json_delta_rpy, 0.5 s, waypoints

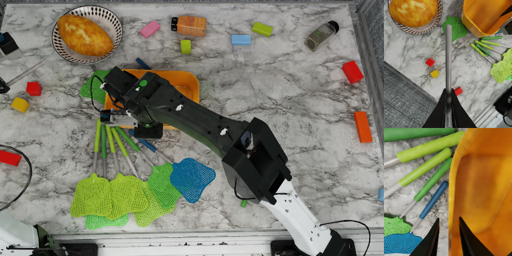R 322 86 46, 13 6 -99, 99 -3 13, 33. L 361 402 194, 20 -26 -94, -77 -64 1, 8. Camera 6 -4 850, 36 -2 -93, -2 -100 2

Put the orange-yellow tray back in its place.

{"right": {"position": {"x": -0.7, "y": 0.7, "z": 1.4}, "rotation": {"roll": 0.0, "pitch": 0.1, "yaw": 0.2}, "grip": 0.00}, "left": {"position": {"x": -0.1, "y": -0.1, "z": 0.0}, "rotation": {"roll": 0.0, "pitch": -0.2, "yaw": 0.4}, "grip": 0.00}}
